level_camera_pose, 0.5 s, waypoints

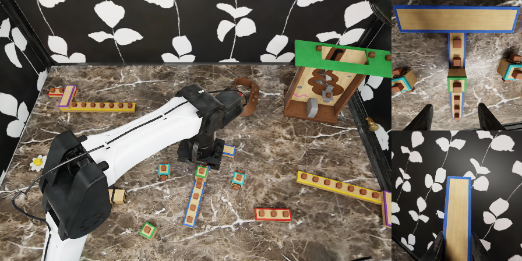R 190 150 440, -39 -16 91, 86 -42 30, 31. L 10 611 280, 1 100 0, 97 -1 -25, 56. Camera 712, -1 85 53, 100 1 0
R547537360461484591586458530031 L502653320501600500597499475056

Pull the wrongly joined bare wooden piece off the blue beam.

R546533353457480588583454530000 L503653320501600500597499474057
